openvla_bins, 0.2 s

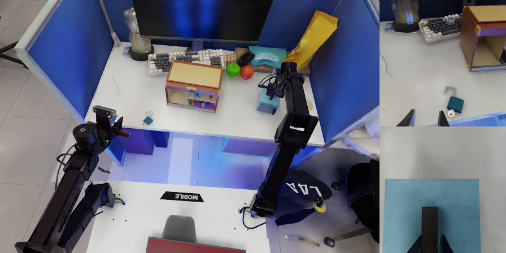R 412 -167 1024, 11 3 99, 96 25 -11, 12. L -286 -35 820, 25 -64 73, 96 24 -13, 22. Camera 908, 2 -48 -88

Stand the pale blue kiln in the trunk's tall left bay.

105 140 120 128 100 77 0 128 128 128 128 128 128 63
